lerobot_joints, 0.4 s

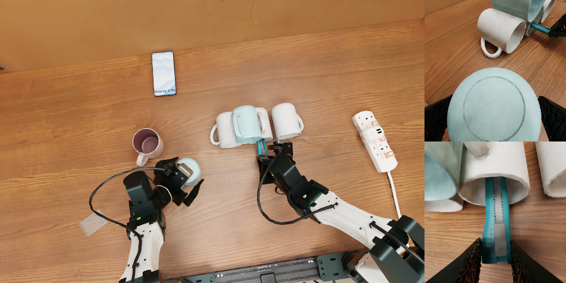R joints 34 100 39 10 9 36, 336 -56 37, 60 21 -77, -1 -96 -28, 32. L joints 10 93 30 10 45 43, 330 184 71, 54 -63 -56, -76 -65 0, 97. Camera 225 124 957, 20 -3 -98, -15 -99 0
{"right_j1.pos": 34.4, "right_j2.pos": 100.2, "right_j3.pos": 38.6, "right_j4.pos": 10.4, "right_j5.pos": 9.1, "right_j6.pos": 36.5, "right_grip.pos": 33, "left_j1.pos": 9.7, "left_j2.pos": 93.3, "left_j3.pos": 29.9, "left_j4.pos": 10.4, "left_j5.pos": 45.4, "left_j6.pos": 43.1, "left_grip.pos": 100}

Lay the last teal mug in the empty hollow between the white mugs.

{"right_j1.pos": 33.0, "right_j2.pos": 103.6, "right_j3.pos": 40.9, "right_j4.pos": 11.7, "right_j5.pos": 7.8, "right_j6.pos": 34.7, "right_grip.pos": 0, "left_j1.pos": 9.6, "left_j2.pos": 94.2, "left_j3.pos": 29.9, "left_j4.pos": 10.6, "left_j5.pos": 44.4, "left_j6.pos": 43.1, "left_grip.pos": 100}
